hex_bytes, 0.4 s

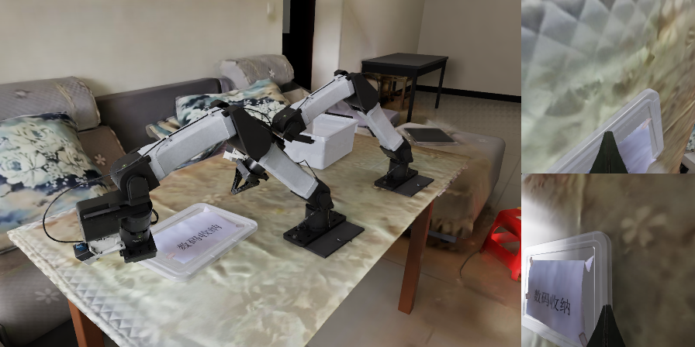R -73 484 1019, -63 78 -2, 52 44 73, 0. L -280 505 726, -27 87 41, -43 -49 76, 0. Camera 553, 0 39 92, 100 0 0

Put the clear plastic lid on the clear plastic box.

7B182E88B7FA80F80BFFF7FC7EC815800800800FFF
